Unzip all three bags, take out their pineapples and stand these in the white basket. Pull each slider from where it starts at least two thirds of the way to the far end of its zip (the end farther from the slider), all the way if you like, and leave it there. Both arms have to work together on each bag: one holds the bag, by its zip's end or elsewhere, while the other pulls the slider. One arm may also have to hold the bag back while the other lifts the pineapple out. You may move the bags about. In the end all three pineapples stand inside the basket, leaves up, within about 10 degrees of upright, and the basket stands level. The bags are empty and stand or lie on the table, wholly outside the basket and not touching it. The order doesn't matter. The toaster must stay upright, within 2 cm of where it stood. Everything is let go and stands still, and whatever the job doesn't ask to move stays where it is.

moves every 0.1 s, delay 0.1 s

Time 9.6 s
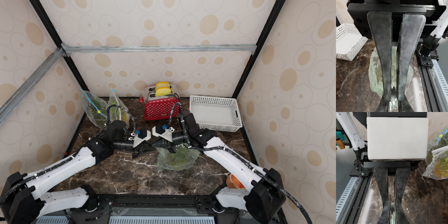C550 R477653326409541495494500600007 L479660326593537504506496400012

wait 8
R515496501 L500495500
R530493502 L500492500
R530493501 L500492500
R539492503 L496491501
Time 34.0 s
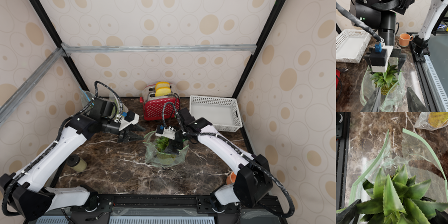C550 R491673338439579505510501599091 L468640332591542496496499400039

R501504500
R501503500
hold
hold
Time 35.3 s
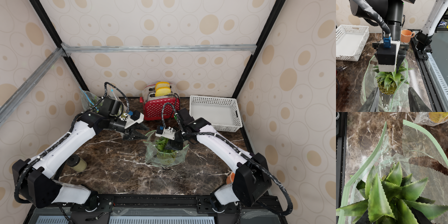C550 R492675338441581505511502599044 L471649339590544492493496400043

R500498500500500501460 L501529509503503498500
R500498500500499501460 L500531505502502498500
R500488499 L499523502502502498500
R499477499 L499513502502501498500
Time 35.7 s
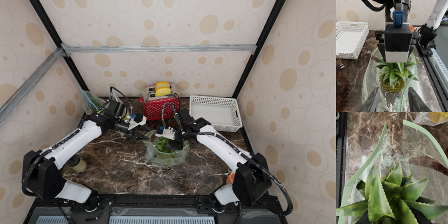C550 R492675338441581505511502599044 L471658341589544491491497400043

R499463501500500501490 L499504502502501498500
R498451506502502502490 L498503501
R498453507503502503490 L498504500
R500453506503503502490 L498504499
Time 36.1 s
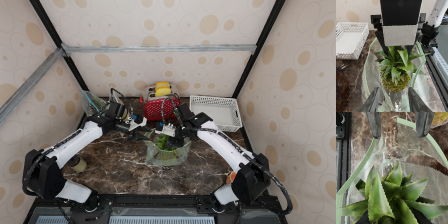C550 R492666338442581503511504599043 L472659342590543491490500400043

R501454506501504501490 L498505499
R501458506501504501490 L498504499
R500455505501507502490 L499503500
R501454503501510501490
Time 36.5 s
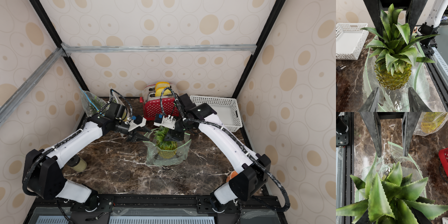C550 R492654339442581505513503599043 L471659342590542491490500401043

R500456503501511501490
R500453504502513502490
R499452502501514502490
R498455502501514502490
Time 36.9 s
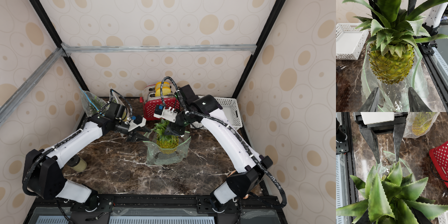C550 R493642340443582511522502597043 L471659342590542491490500401043

R501453501502515505490
R506453499503516507490
R507456499504515508490
R507452499506515511490
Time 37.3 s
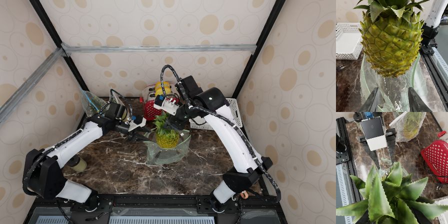C550 R494629340444580519535502594043 L471660342590542490490499401043

R506452498506514512490
R506451498507514512490
R504458498508510511490
R503463498507509510490
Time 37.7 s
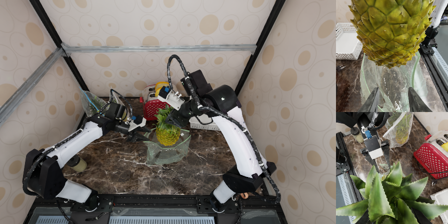C550 R496619339441576528546502589043 L471660342590542490490499401043

R503468499507508509490
R503464498508508510490
R502465499509507510490
R501467499509507509490
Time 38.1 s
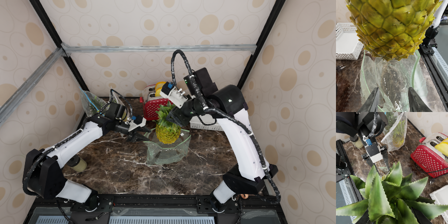C550 R497614338441574533552503586043 L471660342590542490490499401043

R501468500509506508490
R502468500509505509490
R502469501509505509490
R500473502508505508490
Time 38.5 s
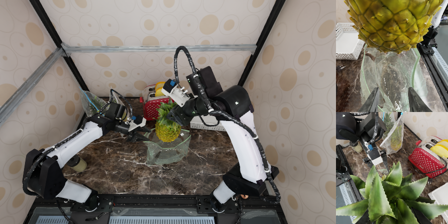C550 R498610337440571537555502584043 L471660342590542490490499401043

R500474502508505508490
R499474502508503508490
R499478503508503507490
R499478503508502507490
